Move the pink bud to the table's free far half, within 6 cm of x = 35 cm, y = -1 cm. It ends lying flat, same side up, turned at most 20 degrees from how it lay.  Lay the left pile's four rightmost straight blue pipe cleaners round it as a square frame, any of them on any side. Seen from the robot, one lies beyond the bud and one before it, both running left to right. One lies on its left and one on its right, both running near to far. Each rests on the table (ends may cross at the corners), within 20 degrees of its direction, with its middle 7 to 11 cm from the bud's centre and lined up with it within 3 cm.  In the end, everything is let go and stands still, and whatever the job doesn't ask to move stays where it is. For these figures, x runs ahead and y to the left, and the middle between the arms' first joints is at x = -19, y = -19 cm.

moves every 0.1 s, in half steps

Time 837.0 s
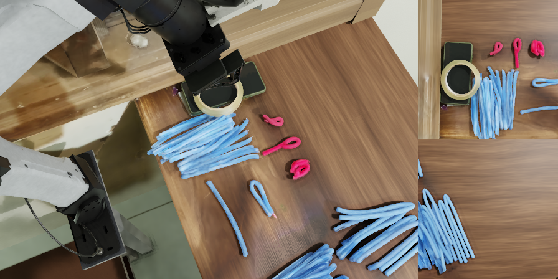C570 R556616201546587516535499406092 L503619324543589517538499408092

L513524489500498500460
L527550479500496500460
L527554474497494501479
L524552472498488499500
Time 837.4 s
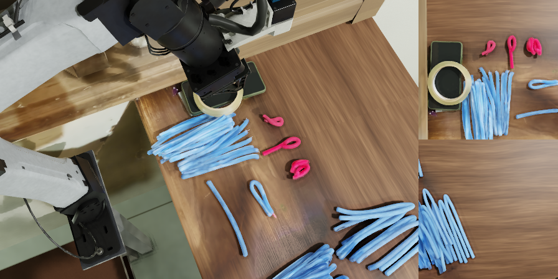C570 R556616201546587516535499406092 L507627321541590515537499407052

L527550474500486496500
L527556470499486497500
L517538480499486497500
L518538481499486497500
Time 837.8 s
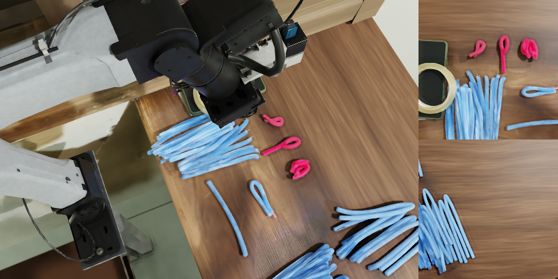C570 R556616201546587516535499406092 L512638316541590516540498408051

L526542480500486496500
L530556473499486497500
L518540481500486500500
L520546482500486500500
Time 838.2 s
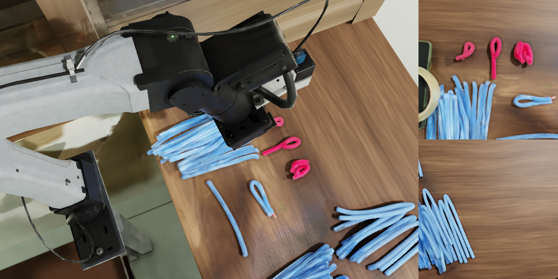C570 R556616201546587516535499406092 L517647312541590517543498410051

L529554482500486500500
L533570475499486502500
L522552483498486503500
L522550483499486502500
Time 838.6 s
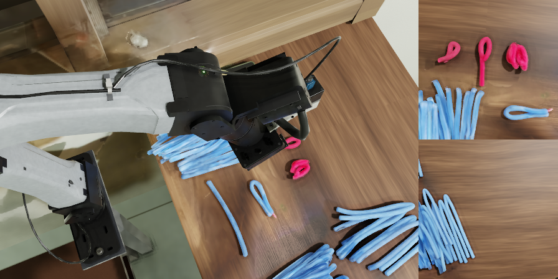C570 R556616201546587516535499406092 L521656308539590518545498411051

L531552483499486497500
L536568475499486502500
L520554482498488503500
L522552483499488502500
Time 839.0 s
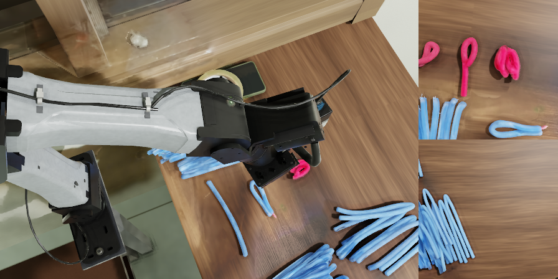C570 R556616201546587516535499406092 L527666304538590519549497413051

L526550483501488498500
L528556480500488500500
L520554482499488502500
L514530492500490500500
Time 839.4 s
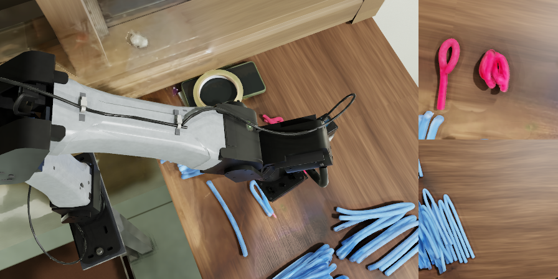C570 R556616201546588516535499406092 L531675300538591519551497414051

L511524493500492500500
L513522494501492498500
L514526492500494500500
L509524493502494501500
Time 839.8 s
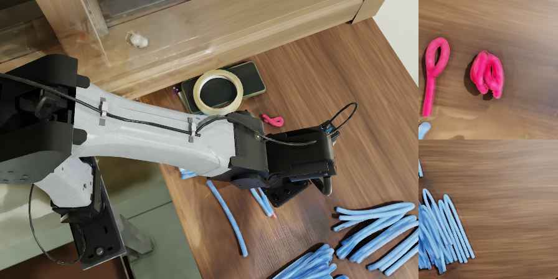C570 R556616201546588516535499406092 L533678299538591519553496415051

L509520493502494501500
L510516494
L510516494
L512514495
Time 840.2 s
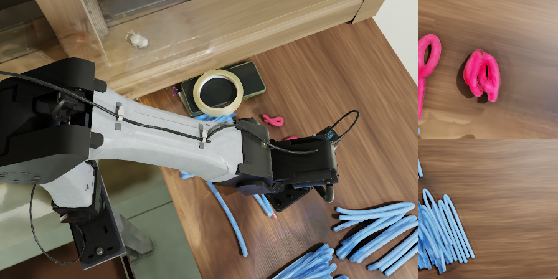C570 R556616201546588516535499406092 L534681298536591520554497416051

L509510496
L507506500
L504504500
L504502500
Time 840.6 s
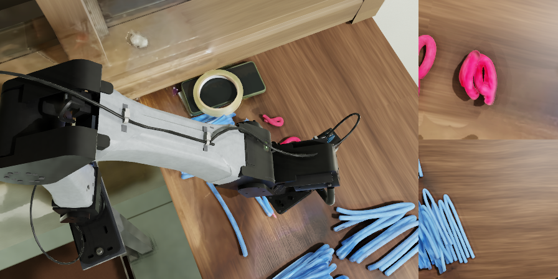C570 R556616201546588516535499406092 L535682298536591520554497416051

L504502500
L504502500
L504502500
hold
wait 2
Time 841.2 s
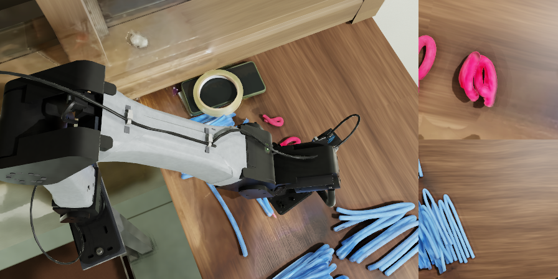C570 R556616201546588516535499406092 L535683298536591521555497417051

hold
L516508516500492500500
L530516532499484502500
L542520543499480502500
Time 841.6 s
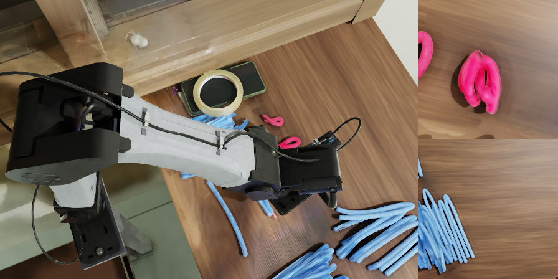C570 R556616201546588516535499406092 L536687299532592522557499418051

L554506551499478497500
L546492544499482495500
L533498531499488497500
L519506518500494500500
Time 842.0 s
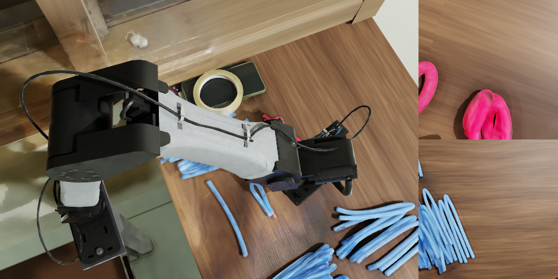C570 R556616201546588516535499406092 L541690303530592524563500423051

L515504514
L515504514500496500500
L518500513500496500500
L516506512
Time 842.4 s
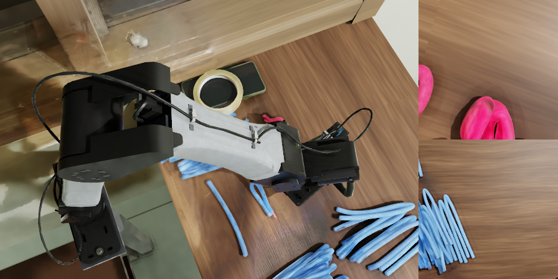C570 R556616201546588516535499406092 L541692304528593525564501423051

L512510512498498503500
L506516510
L504516509
L499520509497498505500
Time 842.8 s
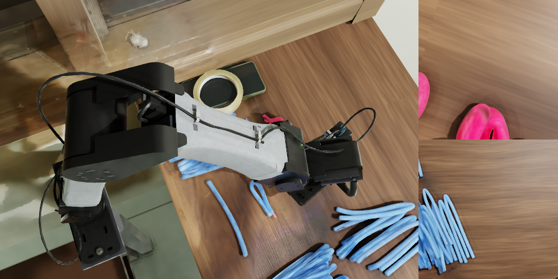C570 R556616201546588516535499406092 L542692304528593525564501423051

L499526509498498508500
L499524509498498508500
L496524507498498508500
L491524507496498507500
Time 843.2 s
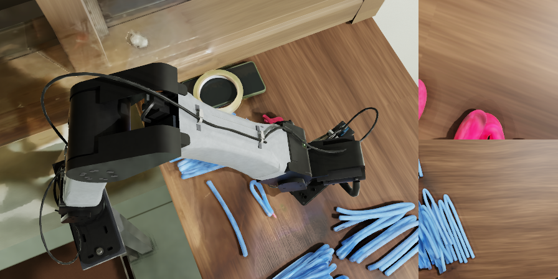C570 R556616201546588516535499406092 L544692304528593525564501423051

L491524507496498507500
L491524507498498508500
L491524507498498508500
L491526507496498507500
L491524507496498507500
L491524507497498510500
L491524507497498510500
L491524507496498507500
L487524506496498507500
L485524505496498507500
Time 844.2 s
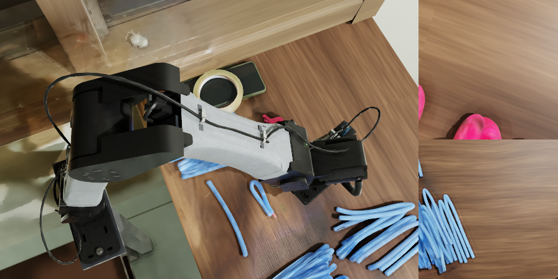C570 R556616201546588516535499406092 L544692304528593525564501423050

L485524505496498507500
L493510503496498507460
L500498500497498505460
L499498497495500504470
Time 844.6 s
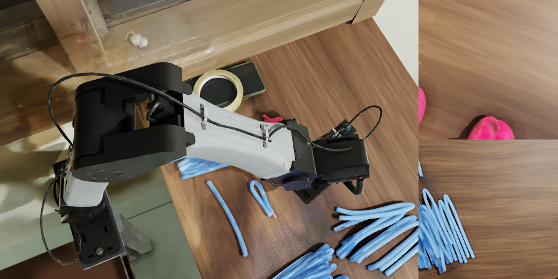C570 R556616201546588516535499406092 L545692305528593526565502424029

L501498498496500502472
L499488497498500499472
L499480497498500496472
L502462501498500492490
L504446505498500487490
L504446505498500487490
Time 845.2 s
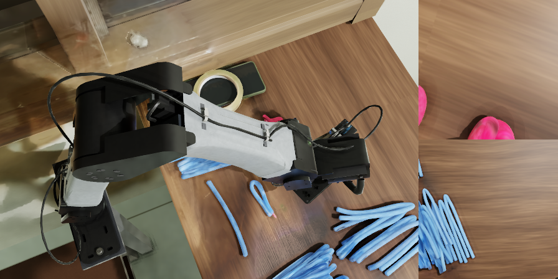C570 R556616201546588516535499406092 L545692305527593525565502424029

L505446503498500487490
L504452500500500488490
L504456500499500490490
L504456500499500490490
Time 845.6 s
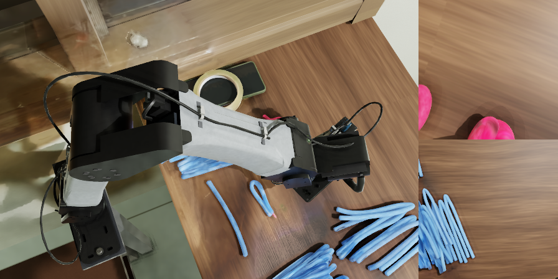C570 R556616201546588516535499406092 L544691305527593525565501424029

L505456499499500490490
L507460500500500488490
L504474500500500493490
L502490501
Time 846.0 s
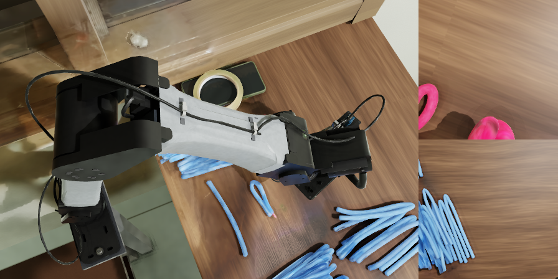C570 R556616201546588516535499406092 L545685305532591525565498424029

hold
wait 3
L523500520
L544500540
L552500542
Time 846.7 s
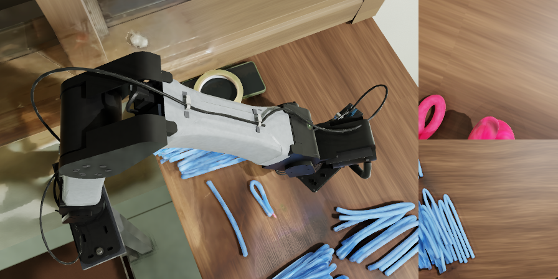C570 R556616201546588516535499406092 L548684309532591525567497426029

L560504545
L564508545502508504490
L575506554502508504490
L555506540501508503490
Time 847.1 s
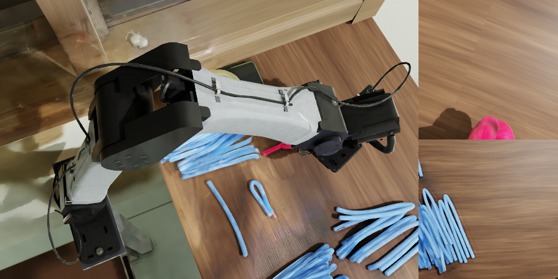C570 R556616201546588516535499406092 L556684317530592525567498426029

L557506541501508503490
L562506544501508503490
L574508551502506501490
L550512537502506501490
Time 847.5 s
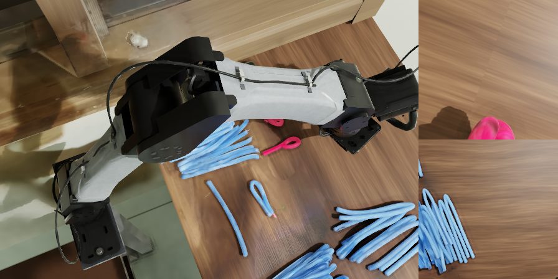C570 R556616201546588516535499406092 L565684325530592525567499426029

L544514531502506501490
L541514525501506503490
L546516528502506501490
L532518521
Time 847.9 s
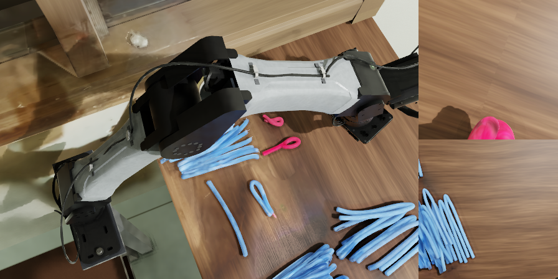C570 R556616201546588516535499406092 L570684329530592525566499425029

L521526512501504503490
L514532504500504504490
L513536501500504504490
L512536500499504506490
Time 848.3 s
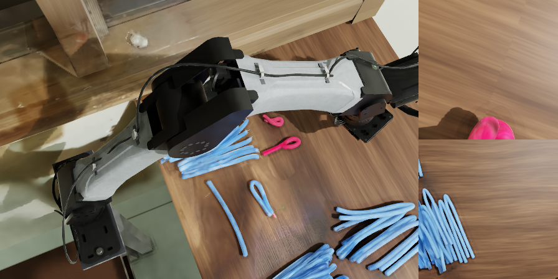C570 R556616201546588516535499406092 L570686330528593525566500425029

L512532500500504504490
L513532501500504504490
L513532501500504504490
L512530500
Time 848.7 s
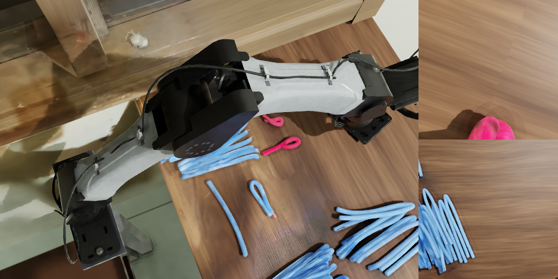C570 R556616201546588516535499406092 L570689330526593524566501425029

L509524501
L511518502
L511518502
L511518502
L511518502
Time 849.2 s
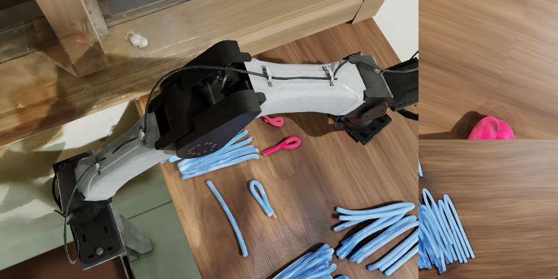C570 R556616201546588516535499406092 L571690330526594524566501425028

L507516500
L505508499
L505500499
L504500500
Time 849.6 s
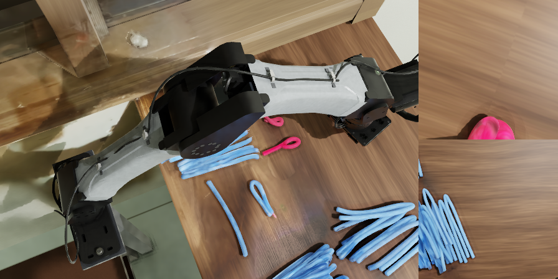C570 R556616201546588516535499406092 L571692330526594524565502424028

L503500499
hold
L501500498500500500528
L501500498500500500528
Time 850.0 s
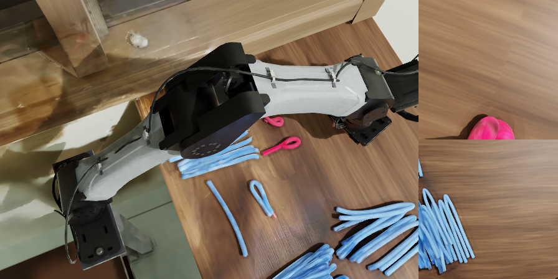C570 R556616201546588516535499406092 L572692330526594524565502424043

L501500498500500500522
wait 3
L501494498501500498500
L500486500
L501470498501500494500
L501452498502500492500
L501432498503500488500
L501410498505500484500
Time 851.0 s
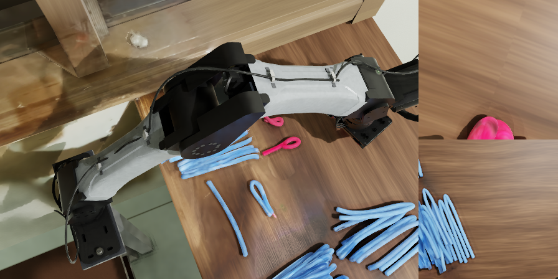C570 R556616201546588516535499406092 L572691330527593524565501424055

L472412488505506484500
L442430477505514487500
L429456472504516493500
L419476468501518498500
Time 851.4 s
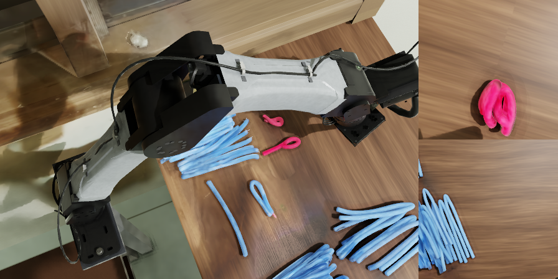C570 R556616201546588516535499406092 L565682328534591525561499421055

L415484466503520499500
L408482464503522499500
L435478473502518497500
L435476473502518497500
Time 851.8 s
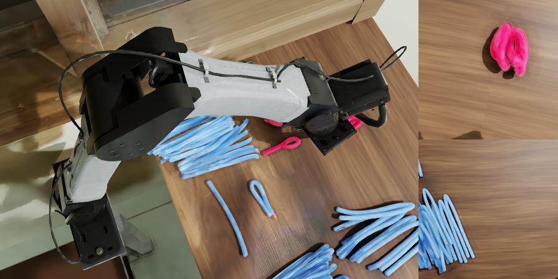C570 R556616201546588516535499406092 L554682324535591523555500416055

L427482470502518497500
L407486465503520499500
L433484476502516497500
L433486476502518497500
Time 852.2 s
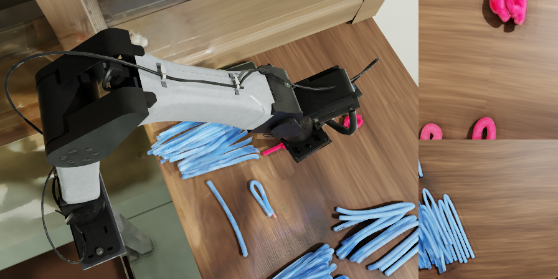C570 R556616201546588516535499406092 L543680319538590520546500411055

L426492472502518497500
L406496467501520498500
L432492478502516497500
L433498479502516497500
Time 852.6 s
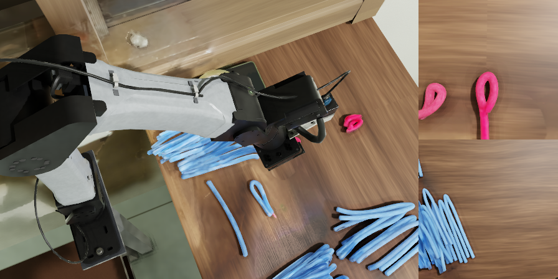C570 R556616201546588516535499406092 L533680315540590518538501408055

L430510477502516497500
L420516474501516498500
L431512475501516498500
L454508484501512498500
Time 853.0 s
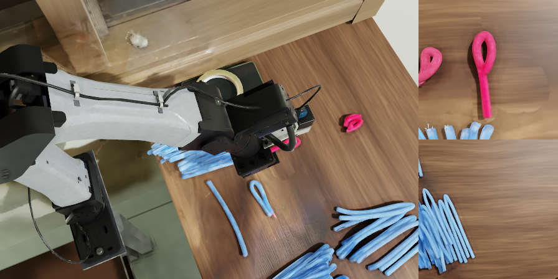C570 R556616201546588516535499406092 L523681311542590515531501405055

L462510486501510498500
L462514489501508498500
L459516487501508498500
L462512489501506498500
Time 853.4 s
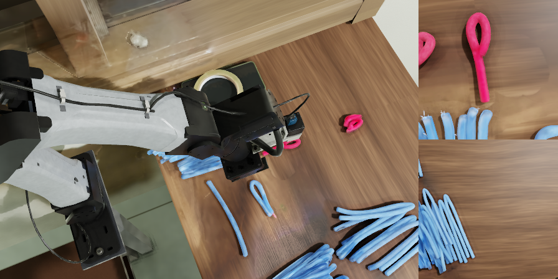C570 R556616201546588516535499406092 L520683310542589514527502404055

L465510488
L468510491498504499500
L468512491499504497500
L468512491499506497500
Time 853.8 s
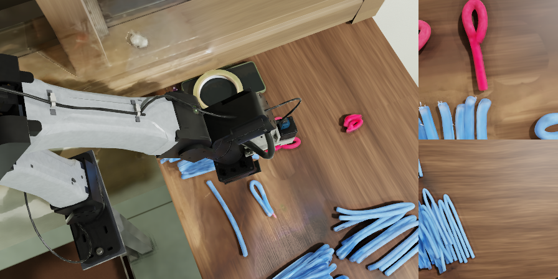C570 R556616201546588516535499406092 L517684309543589513526502403055

L470510492
L476508493
L481506496
L481506496
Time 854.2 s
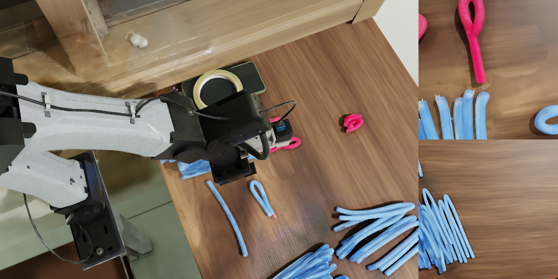C570 R556616201546588516535499406092 L516685308543589513524502403055

L481506496
L481506496
L488504497
L494502499
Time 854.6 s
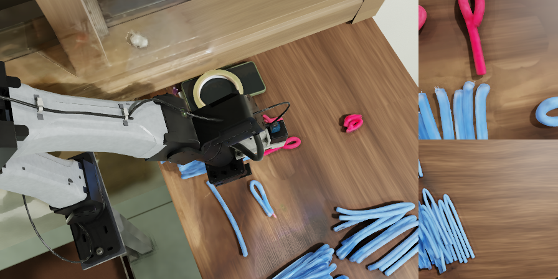C570 R556616201546588516535499406092 L514685308544589512524502403055

hold
hold
hold
hold
hold
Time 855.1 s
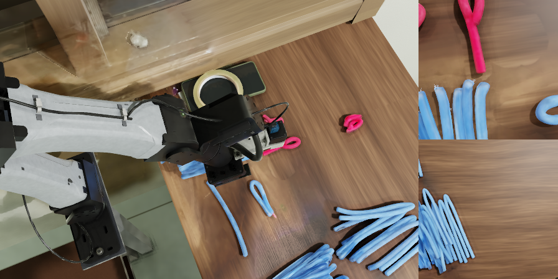C570 R556616201546588516535499406092 L514685308544589512523502403055

L514506504498496503467
L525512508496494507467
L531512511496492507484
L533504510495492504500
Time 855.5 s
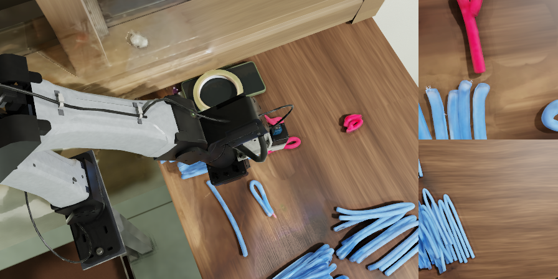C570 R556616201546588516535499406092 L514689308539591511524501403022

L529502510498494503500
L524504507498496503500
L519506507498496503500
L519502507
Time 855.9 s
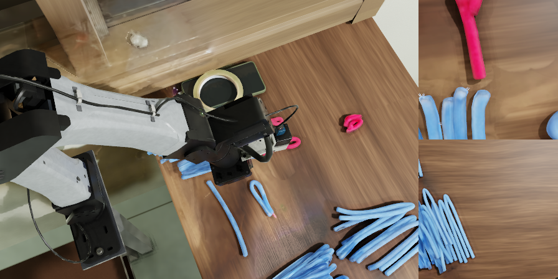C570 R556616201546588516535499406092 L515691308536593510525500403022

L519500507499496502500
L516500505
L513502505499496502500
L511502504
